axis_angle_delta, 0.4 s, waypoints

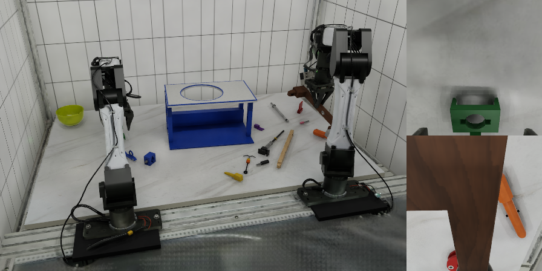R 308 -400 147, 0 0 -100, 14 -99 0, 12. L 484 304 41, -3 0 -100, 12 -99 0, 70. Camera -759 259 685, 85 -19 -49, -22 -98 0

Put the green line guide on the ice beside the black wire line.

right position: 0.0 0.0 0.0; gripper: 0.0
left position: -0.4 0.1 -0.8; rotation: 0.03 -0.61 0.79 0.6; gripper: 7.0
